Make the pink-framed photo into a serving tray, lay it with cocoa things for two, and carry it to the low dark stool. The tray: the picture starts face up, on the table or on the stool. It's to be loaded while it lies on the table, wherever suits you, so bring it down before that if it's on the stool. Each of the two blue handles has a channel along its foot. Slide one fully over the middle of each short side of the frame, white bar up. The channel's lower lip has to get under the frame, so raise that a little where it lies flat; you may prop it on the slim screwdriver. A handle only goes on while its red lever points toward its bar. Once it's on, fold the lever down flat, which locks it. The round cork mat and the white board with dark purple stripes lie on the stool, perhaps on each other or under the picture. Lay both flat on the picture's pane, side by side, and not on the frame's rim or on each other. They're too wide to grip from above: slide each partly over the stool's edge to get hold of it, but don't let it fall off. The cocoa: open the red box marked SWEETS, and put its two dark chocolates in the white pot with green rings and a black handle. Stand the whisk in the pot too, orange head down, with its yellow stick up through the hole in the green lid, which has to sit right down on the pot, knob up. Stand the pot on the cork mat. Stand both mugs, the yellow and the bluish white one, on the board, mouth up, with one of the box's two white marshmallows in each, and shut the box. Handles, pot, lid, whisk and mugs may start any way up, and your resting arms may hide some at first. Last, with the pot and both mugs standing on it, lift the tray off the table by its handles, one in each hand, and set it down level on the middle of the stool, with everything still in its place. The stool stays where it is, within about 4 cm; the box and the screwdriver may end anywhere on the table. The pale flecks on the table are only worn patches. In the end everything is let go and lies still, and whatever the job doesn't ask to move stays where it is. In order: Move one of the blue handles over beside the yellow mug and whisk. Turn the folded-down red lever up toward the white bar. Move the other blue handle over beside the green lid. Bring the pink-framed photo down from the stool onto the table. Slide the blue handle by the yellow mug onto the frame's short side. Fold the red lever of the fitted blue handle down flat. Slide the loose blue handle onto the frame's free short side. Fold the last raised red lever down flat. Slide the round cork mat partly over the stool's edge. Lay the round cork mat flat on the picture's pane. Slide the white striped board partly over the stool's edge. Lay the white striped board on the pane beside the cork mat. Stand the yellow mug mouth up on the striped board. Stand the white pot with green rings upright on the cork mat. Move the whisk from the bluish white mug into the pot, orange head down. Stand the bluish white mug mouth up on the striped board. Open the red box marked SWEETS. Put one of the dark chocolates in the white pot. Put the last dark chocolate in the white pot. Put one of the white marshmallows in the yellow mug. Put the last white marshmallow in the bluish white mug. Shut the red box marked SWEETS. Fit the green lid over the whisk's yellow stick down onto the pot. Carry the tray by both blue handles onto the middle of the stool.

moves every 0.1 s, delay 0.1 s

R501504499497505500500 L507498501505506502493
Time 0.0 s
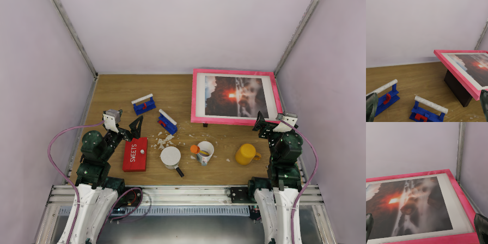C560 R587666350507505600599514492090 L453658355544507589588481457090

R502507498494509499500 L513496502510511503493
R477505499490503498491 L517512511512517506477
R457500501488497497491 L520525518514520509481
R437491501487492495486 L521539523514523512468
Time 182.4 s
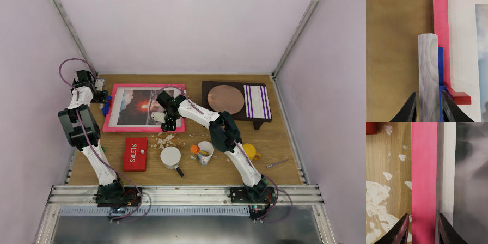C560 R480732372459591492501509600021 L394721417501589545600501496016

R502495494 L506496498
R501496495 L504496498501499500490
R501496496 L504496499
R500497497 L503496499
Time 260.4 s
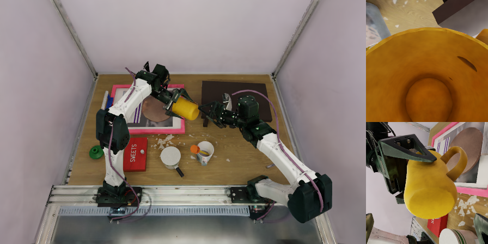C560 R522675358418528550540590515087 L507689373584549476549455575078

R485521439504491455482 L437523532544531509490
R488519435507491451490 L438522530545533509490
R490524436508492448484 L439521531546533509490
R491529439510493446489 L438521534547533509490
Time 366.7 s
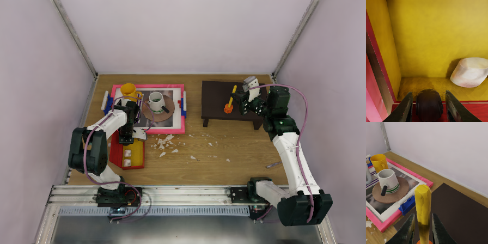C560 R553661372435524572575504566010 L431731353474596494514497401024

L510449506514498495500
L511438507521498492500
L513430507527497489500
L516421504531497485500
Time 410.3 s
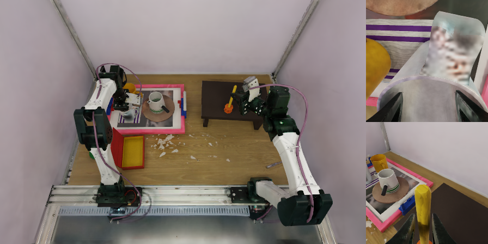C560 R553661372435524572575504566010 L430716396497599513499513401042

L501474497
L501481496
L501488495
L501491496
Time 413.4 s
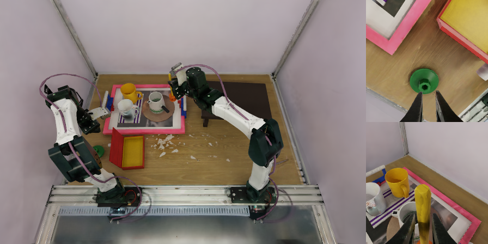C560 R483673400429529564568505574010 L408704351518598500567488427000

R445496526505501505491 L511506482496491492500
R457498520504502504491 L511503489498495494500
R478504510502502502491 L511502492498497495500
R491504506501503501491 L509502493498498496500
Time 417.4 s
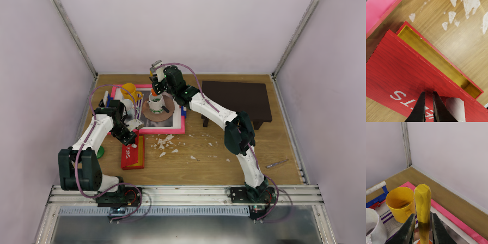C560 R466675408428524565568505573010 L445723349524597497572480433000

L512523511504500499500
L509520511503500499500
L508519509
L507515508502501499500
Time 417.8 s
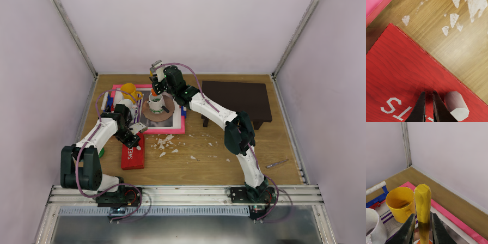C560 R466675408428524565568505573010 L447729348524597497572480434000

L506512507
L506508507
L505505507
L503500502500501500500
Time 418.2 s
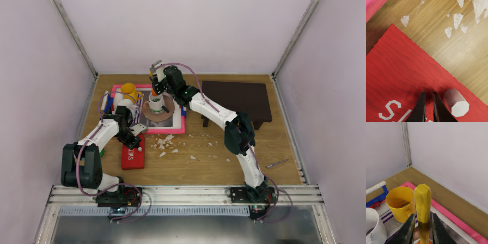C560 R466676408428524565568505573010 L448731349525597498572480434000

L502495498498502500500
L499485500
L497474504501501500500
L497470508
L498471512505501499500
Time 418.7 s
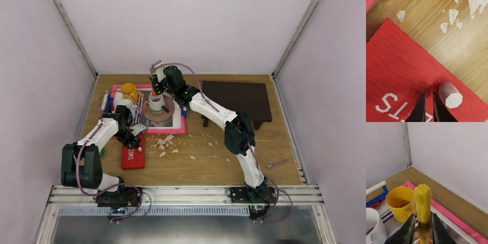C560 R466676408428524565568505573010 L447728348524597495573479435000

L498480509504502500500
L499486507504502500500
L501490506503503500500
L501491508504503500500
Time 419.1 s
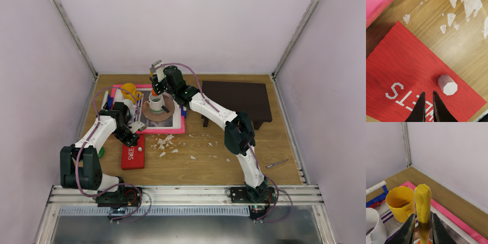C560 R466676408428524565568505573010 L447725348525597495573478435000

L501491509505502500500
L501491510505502500500
L501492509505502500500
L501494506503502500500
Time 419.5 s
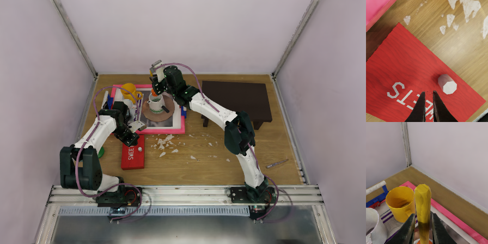C560 R466676408428524565568505573010 L447724349525597497572479434000

L500497503
hold
hold
hold
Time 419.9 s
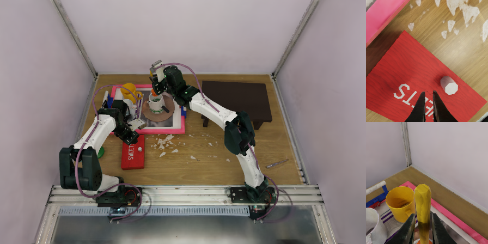C560 R466676408428524565568505573010 L447722351525597499571481433000

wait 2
R500507500497499498491
R500515500495499496491
R498522501492499495491
R496529502491499494491
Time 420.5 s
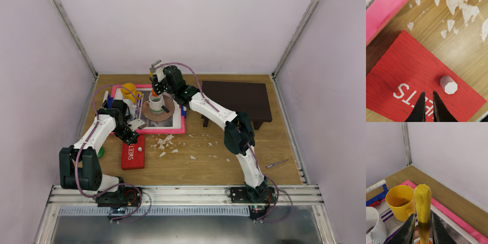C560 R466676408428526565568505573010 L447722350525597499571481432000

R495531503491499494491
R496531504491499495491
R498530501492500497491
R501528500494500498491
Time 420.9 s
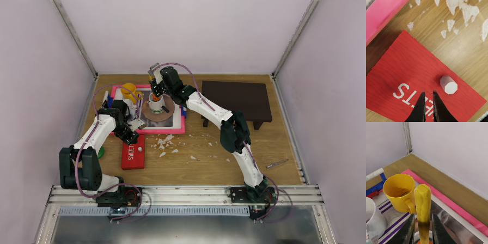C560 R464684409430534562568506573010 L447722350525597499571481433000

R503528497495500499491
R504532496496500499491
R504533496497500499491
R504525497
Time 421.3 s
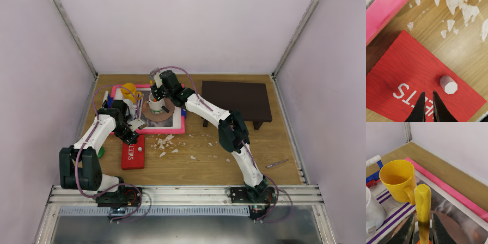C560 R465695407431541560568508573010 L447722350525597499571481433000

R502515498
R502510499501500502491
R501504499
R501500500
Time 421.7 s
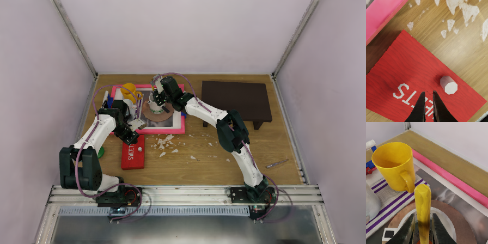C560 R466701407431542559568508573010 L447722350525597498571481433000

hold
hold
hold
hold
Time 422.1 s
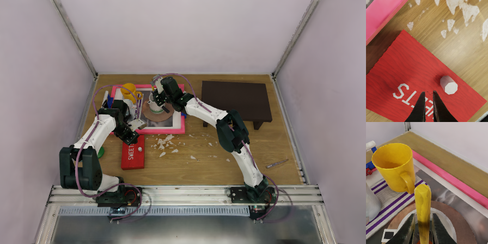C560 R466701407431541560568508573010 L447722350525597498571481433000

R502499499
R501496500
R501493500
R501494500
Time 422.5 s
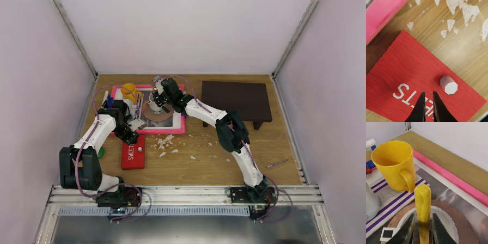C560 R465702407431541559568509573010 L447722350525597498571481433000

R502494500
R502494500
R502494500
R502494500
R501494500
R501495500
R501496500
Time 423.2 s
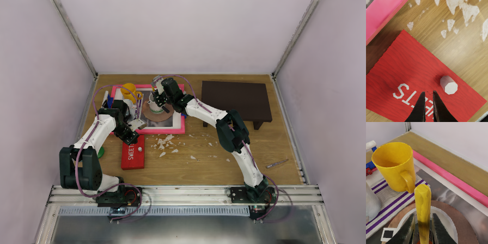C560 R466702407431540560568509573010 L447722350525597498571481433000

hold
hold
hold
hold
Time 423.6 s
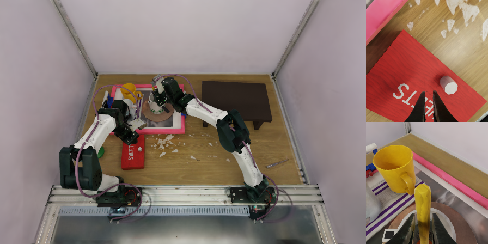C560 R466701407431540560568509573010 L447722350525597498571481433000

hold
R500502500
R500502500
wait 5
R498494502503501503491
R496488504507501505491
R497487503510501507491
R497487501513500509491
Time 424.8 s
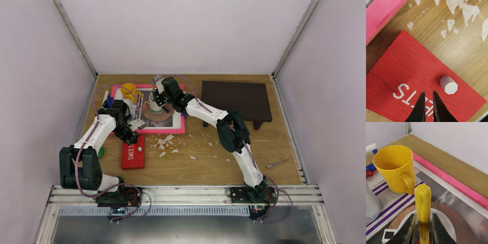C560 R466701407430539560568509573010 L447722350525597498571481433000

R499495498513500508491
R500498496513500508491
R499497497512500506491
R498501498509500504491
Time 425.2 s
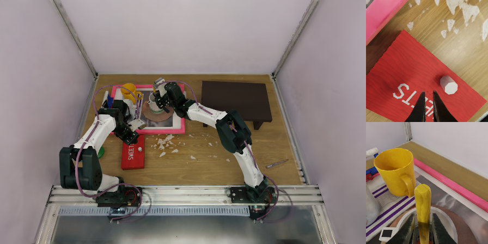C560 R467703406428529563567508574010 L447722350525597498571481433000

R497502500506500502491
R498503500505501500491
R498503500504501500491
R498505499503501499491
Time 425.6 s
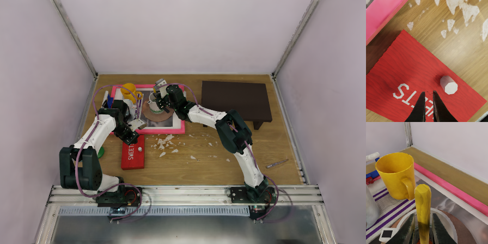C560 R466702406427526563567507574010 L447722350525597498571481433000

R498504500503501499491
R498504500503501499491
R498504500503501499491
R498504500503501499491
R499505501
R499505500
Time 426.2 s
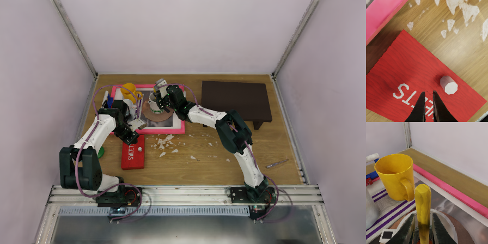C560 R467702407428525564567506574010 L447722350525597498571481433000

R499506499
R498506499
R498506499
R498506499
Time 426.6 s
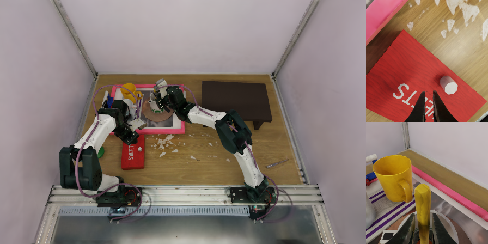C560 R467702407428524565568504573010 L447722350525597498571481433000

R498506499
R499506499
R499506499
R499505499
R499504499
R499502499
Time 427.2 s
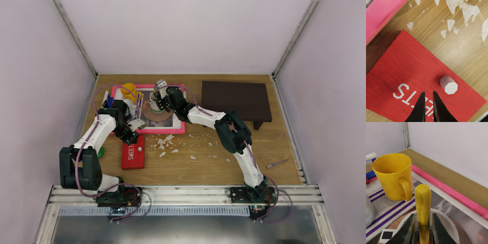C560 R467703407428524565568504573010 L447722350525597498571481433000

R499502499
R499502499
R499502499499499500527 L495498505503495500514
R499502499499499500527 L490497510506491501506
R499502500499499500524 L476492518512481502511
L465487524517474502500
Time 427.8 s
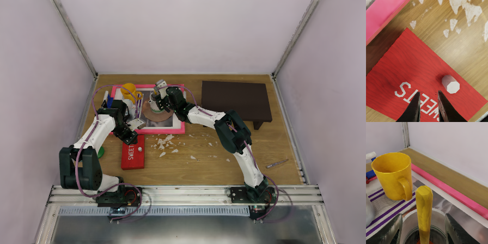C560 R467704407428525565568504573034 L445722351524597500574481435007

R501495498500500501500 L453483525523466503518
R503491497 L446484522524461504512
R508488491501500502500 L445488514525459504518
R513484486 L444490509525458504511
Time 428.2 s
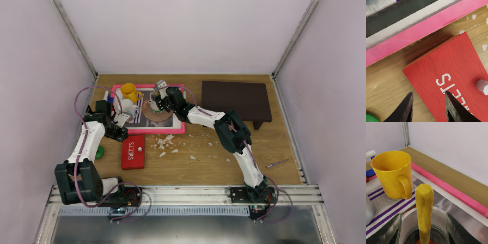C560 R467705406428525565568504573035 L430717358517595525592494460024

R522478478 L446496497526459504515
R526462473504500504500 L447498489526459504508
R525462475504500503500 L451507474525460503510
R518462482504500504500 L453513464524461503505
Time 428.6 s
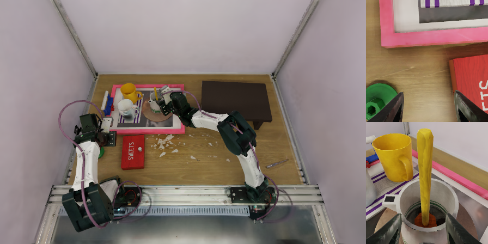C560 R474708399429530564568505573035 L411716353495587550600502506042

R509466491505500505500 L457517461522464504507
R505473495504500504500 L460517462520467504500
R503478497504500503500 L472511476515478503500
R503477498504500503500 L481506487512486502500
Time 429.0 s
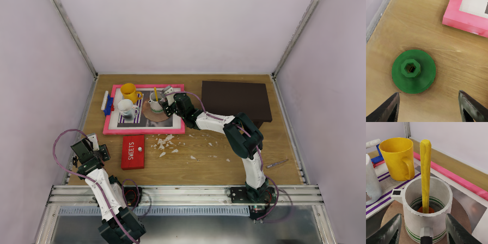C560 R476705397429529564568505573035 L398721339472577557591503541048

R502477498504500503500 L492503500508496501500
R502477498503500503500 L498500506506500502500
R502478498503500503500 L499499507505502502500
R501481499503500503500 L498498507505501502500
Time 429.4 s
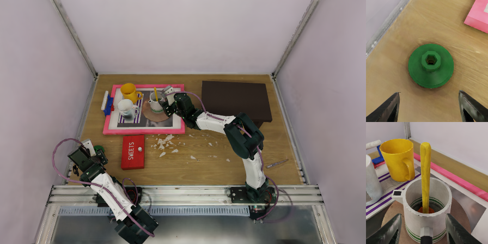C560 R476703397429528565568505573035 L394722335467575558587501549048

R501490499 L498499506505501502500
L498498507505501502500
R500507500 L498499506504501502500
R500508500 L498498505503501502500
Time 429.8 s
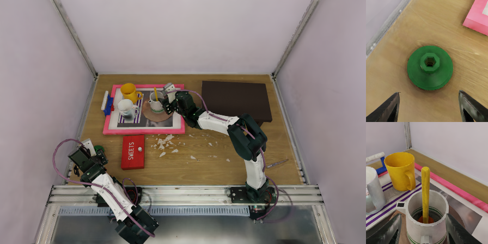C560 R476698396428523565568504573035 L394722336466573559587501549048

R500506501 L498498503
R500506501
R500506501
R500506501
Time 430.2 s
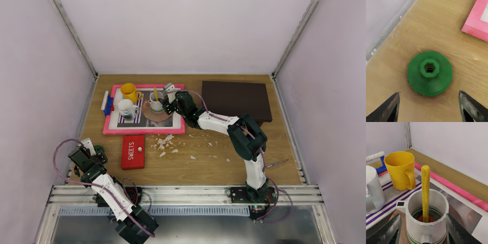C560 R477698396428524565568504573035 L394721337465571561588501548048

R500506501 L501501499
R500505501 L501502499
R500505500 L501502499
R500505500 L501502498
R500505501
R500505501
R500505500
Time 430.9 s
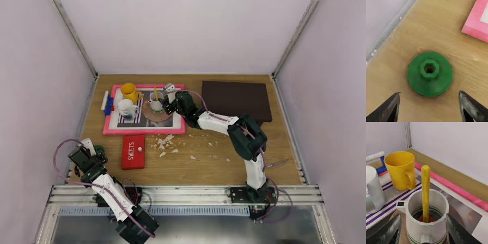C560 R476698396428524565568504573035 L394721337465571562588501548048

R500504500 L501502499
L501502499
L500502499
L500501498
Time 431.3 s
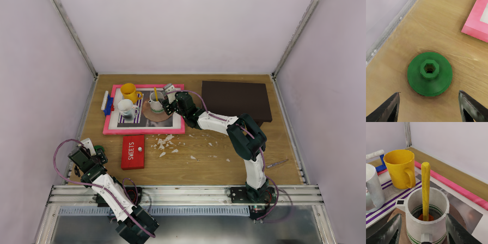C560 R476699396428524565568504573035 L394721337465571562588501548048

L496500503501498500500
L491499508503497502500
L490506513502498501500
L488511518
L488512519
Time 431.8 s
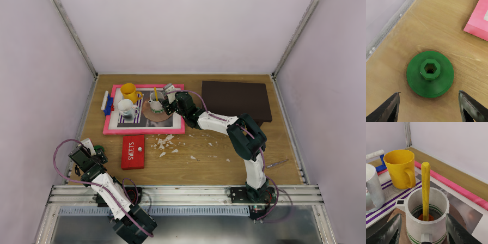C560 R476699396428524565568504573035 L393724338466572561587500549048

L487510520503499503500
L485503519505498505500
L484498519506498506500
L485497518506499506500
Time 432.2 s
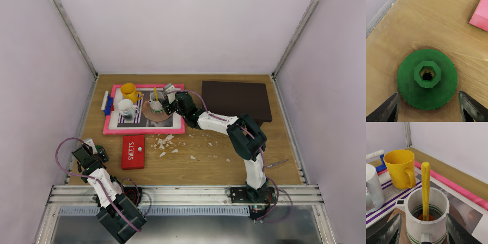C560 R476699396428524565568504573035 L392731341469575558587498549048

L487497517505499506500
L489499515504500505500
L491501513503500504500
L492500510503500503500
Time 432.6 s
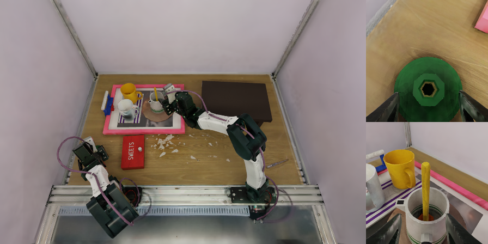C560 R476699396428524565568504573035 L390734344468575558587498549048

L493498509504499504500
L496498506503500503500
L497498505502500502500
L498498503
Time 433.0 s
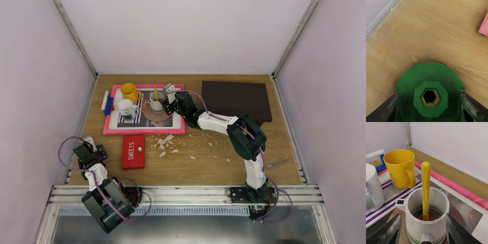C560 R476699396428524565568504573035 L389735346467573559587499550049

L498498503
L499498502
L499498502
L499498502501500501460
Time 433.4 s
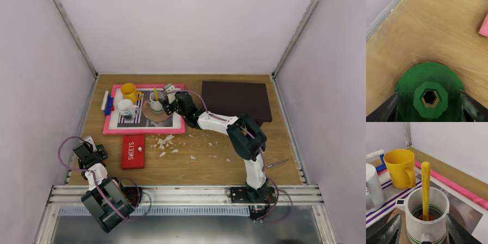C560 R476699396428524565568504573035 L389734346467573560587499550049

L499498502501500501460
L500500500499500500464
L502502497498500499475
L501501498498500500475
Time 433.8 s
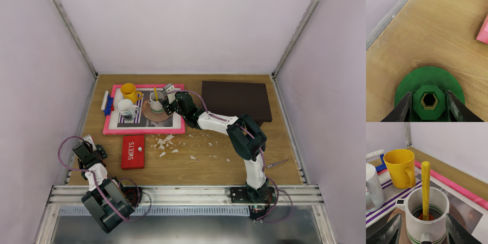C560 R476699396428524565568504573035 L388733347466571561587499550026

L501501498498500499475
L501501498
L501501498
L501501498
L501501498
L501501498
L501501498
L501501498
L501501498
L501501498
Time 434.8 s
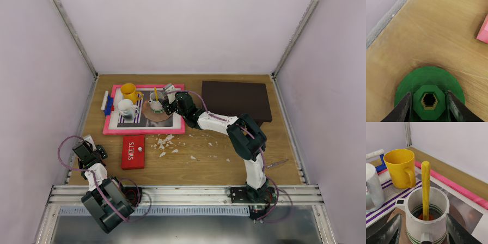C560 R476699396428524565568504573035 L388733347466572561587499550026

hold
hold
hold
hold
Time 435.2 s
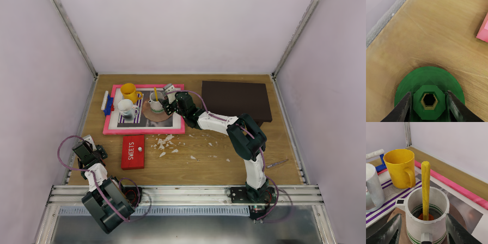C560 R476699396428524565568504573035 L389733347466572560587499550026

R509503503497507500500 L502501498
R518506505493513500500 L503501496498500498490
R531509505488523500500 L504497495497500498490
R543506504486531500500 L504492495497500498490
R552504503485537502500 L506484499497503498490
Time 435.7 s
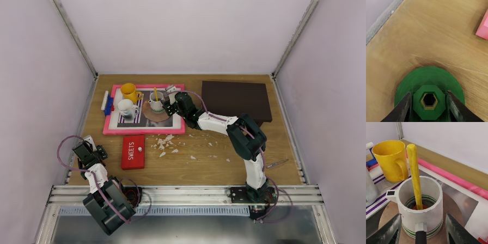C560 R480704397436531570575508565035 L389733345467574559587499550026

R557498501486541503500 L507475504498506499490
R557499501488541504500 L511459522499517501490
R555505501488540504500 L514443540500527502490
R547508501491534503500 L521435557501536502490
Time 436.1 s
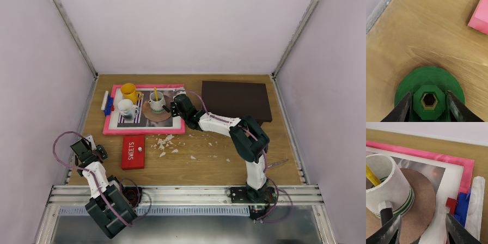C560 R493710397462545581592515535035 L393728345474579555589499545026

R538506502493528502500 L528436564502541501490
R527499504497521502500 L535443563501543500490
R519495505499515502500 L540445560502543500490
R512490507501511502500 L540447556505541500490
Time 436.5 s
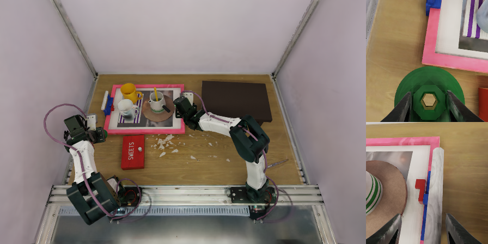C560 R502715395482553583598517510035 L402710365498582557600499505026

R508488507502508501500 L541452551506539500490
R505487507503506501500 L543461543505537498490
R504488507503505500500 L546464539505536498490
R504488507503504500500 L551464539505538497490
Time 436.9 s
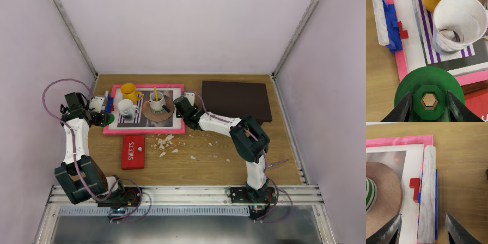C560 R503715395484554583598518507035 L412699377516582554597498475026

R503488507503504500500 L556463539506540496490
R503489506503503500500 L564461541508542494490
R503493504502503500500 L569460541509544493490
R503498502 L571462536510542492490
